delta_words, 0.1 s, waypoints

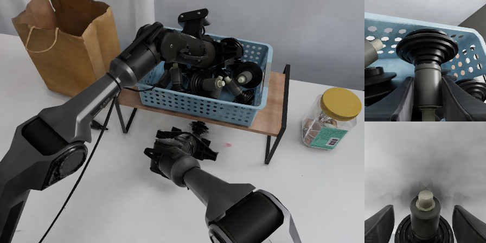R 32 707 420, 30 74 60, -90 1 43, 56. L 99 503 526, 64 62 45, 76 -49 -42, 26. Camera 729, 0 82 57, 100 0 0

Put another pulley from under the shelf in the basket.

R left 2 up 1 away 3 tipleft 1 open 1 L right 1 up 4 tipright 1 close 26
